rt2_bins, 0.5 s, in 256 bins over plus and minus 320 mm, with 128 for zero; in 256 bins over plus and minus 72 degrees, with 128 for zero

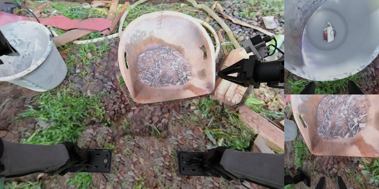R 284 -255 208, 33 65 -69, 0 -73 -69, 17. L 299 426 268, 30 17 -94, 55 -84 2, 49. Camera 55 4 598, 36 2 -93, 3 -100 -1

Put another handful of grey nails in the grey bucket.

0 128 128 128 128 128 128 208 128 129 128 128 128 129 117
